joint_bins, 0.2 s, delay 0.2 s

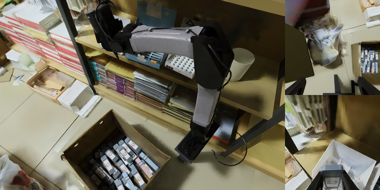R joints 13 99 82 -8 45 16, 504 -322 613, 77 -55 -32, -56 -82 4, 31. L joints 13 78 100 -85 7 11, 276 361 644, 45 0 -89, 0 -100 0, 92. Camera -9 24 1023, 39 -40 -83, -72 -69 0

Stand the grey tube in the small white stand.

128 128 124 132 128 128 0 128 128 128 128 128 128 255
